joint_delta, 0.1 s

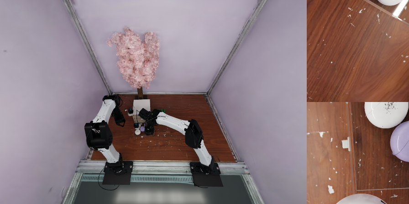R joints 58 125 112 -66 -8 -31, 229 106 103, -2 23 -97, 100 0 -2, 48. L joints 4 99 87 -87 4 63, 273 312 154, -15 -8 -99, -84 -51 17, 54. Camera -116 50 876, 64 2 -77, 1 -100 -1

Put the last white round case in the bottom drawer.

R459591604446431433489 L547500504490501519499
